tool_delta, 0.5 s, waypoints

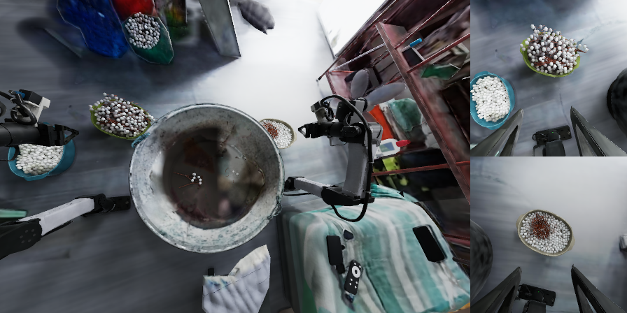R 448 532 309, -14 86 48, 95 -2 32, 68. L -499 535 208, 6 87 49, 99 -1 -10, 68. Camera 850, 18 95 26, 98 -19 0

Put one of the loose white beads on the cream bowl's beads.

R501419476514508479481 L509577475487510520481
